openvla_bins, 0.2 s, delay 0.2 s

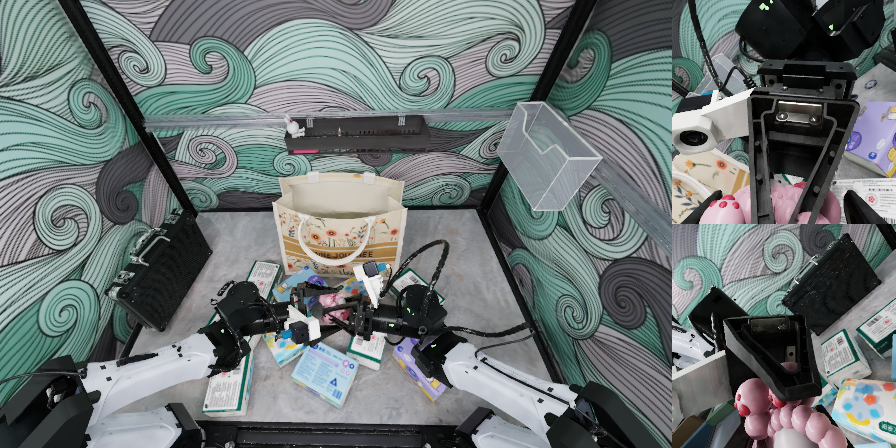R -12 179 598, -98 -11 16, 16 -1 99, 37. L -1 179 601, 99 -11 11, 10 99 2, 76. Camera 802, -4 -68 -73

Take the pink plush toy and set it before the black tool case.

128 128 128 128 128 128 0 128 129 128 128 127 127 59
